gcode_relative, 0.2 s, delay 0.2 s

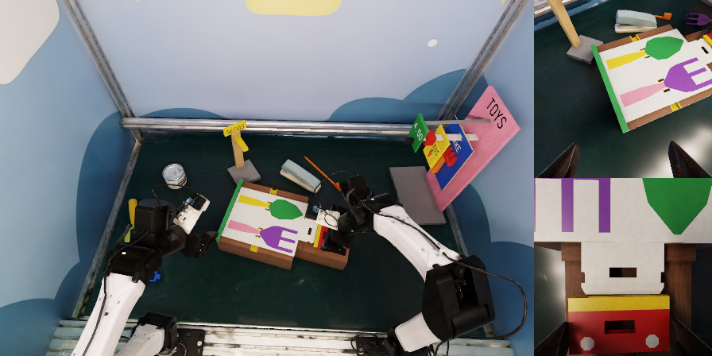R 289 -131 100, 10 42 -90, 97 -24 -1, 83. L 249 210 207, 60 -43 -67, -58 -81 0, 80. Camera -100 17 963, 56 4 -83, 4 -100 -1

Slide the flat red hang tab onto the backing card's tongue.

T1 G91 G1 X0.7 Y1.5 Z-0.1 A0.0 B0.0 C0.0 S70.3
T2 G91 G1 X0.0 Y0.0 Z0.0 A0.0 B0.0 C0.0 S80.1
